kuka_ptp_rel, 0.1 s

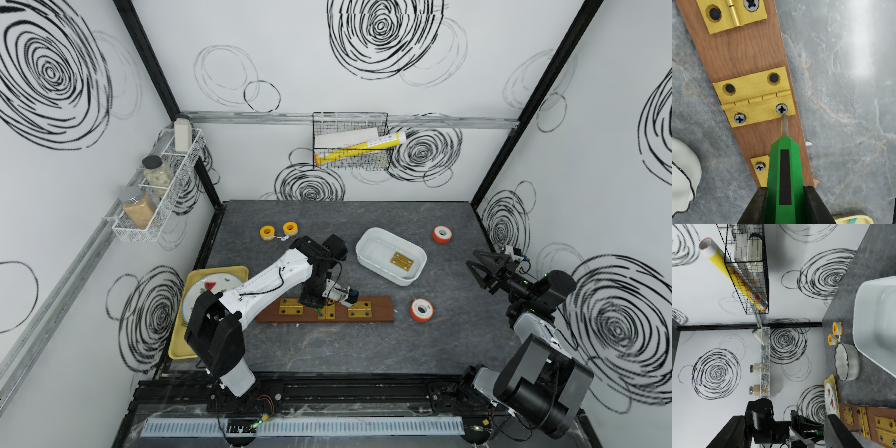R joints -40 70 29 43 -83 92, 298 -327 251, 71 71 0, -1 1 -100, 49. L joints -41 95 82 -77 0 61, 220 112 144, 1 -1 -100, -98 21 -1, 21. Camera -122 74 900, 64 -2 -77, 0 -100 2

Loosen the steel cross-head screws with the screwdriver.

R: GRIP(49.2)
L: PTP_REL {A1 -0.16, A2 0.21, A3 0.14, A4 -0.14, A5 -0.22, A6 -0.13}
L: GRIP(0.0)
